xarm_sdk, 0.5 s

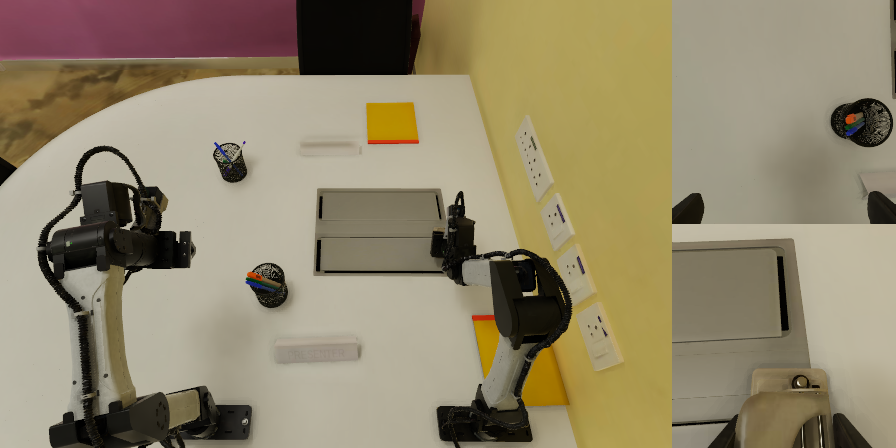R 481 -294 29, 77 -6 -63, -7 -100 1, 51. L 276 351 314, 47 -2 -88, 0 -100 2, 94. Camera -91 5 975, 54 1 -84, 1 -100 -1
right.set_servo_cartesian([480.8, -294.1, 29.4, 178.8, -50.6, -3.1])
right.set_gripper_position(464)
left.set_servo_cartesian([275.7, 351.1, 313.9, 178.4, -27.9, 0.6])
left.set_gripper_position(850)

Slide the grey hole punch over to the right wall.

right.set_servo_cartesian([474.4, -418.5, 42.3, 180.2, -58.0, -12.6])
right.set_gripper_position(329)
